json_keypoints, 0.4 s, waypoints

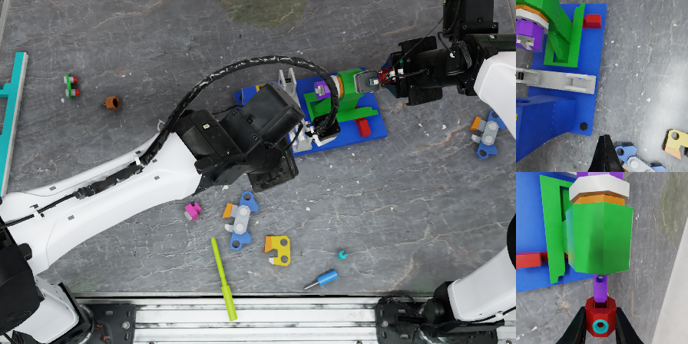R 419 -239 117, 40 34 -85, 86 19 48, 27. L 261 -43 136, 29 -41 -87, -93 -33 -16, 0. Camera 3 6 815, 32 -1 -95, -1 -100 1
{"right": {"points": [370.8, -279.2, 219.8, 398.8, -243.5, 106.3, 438.8, -234.4, 128.6]}, "left": {"points": [226.1, 5.8, 240.2, 251.7, -46.1, 134.7, 270.3, -39.5, 137.8]}}

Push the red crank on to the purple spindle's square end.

{"right": {"points": [370.8, -279.1, 220.0, 410.2, -240.7, 112.9, 427.3, -236.8, 122.4]}, "left": {"points": [213.1, -20.3, 212.5, 255.1, -67.7, 110.1, 273.1, -66.3, 118.8]}}
